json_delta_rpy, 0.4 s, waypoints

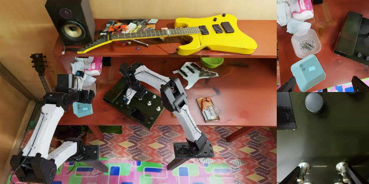R 329 -1 61, -2 -1 -100, 59 81 -2, 76. L 266 265 203, 58 -15 -80, -25 -97 0, 94. Camera -184 -4 958, 51 -1 -86, -3 -100 0

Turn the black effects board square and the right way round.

{"right": {"position": {"x": 4.0, "y": -12.4, "z": -2.0}, "rotation": {"roll": -0.4, "pitch": -1.0, "yaw": -26.4}, "grip": 0.38}, "left": {"position": {"x": -0.2, "y": 0.0, "z": -0.2}, "rotation": {"roll": 0.0, "pitch": 0.1, "yaw": 0.0}, "grip": 1.00}}
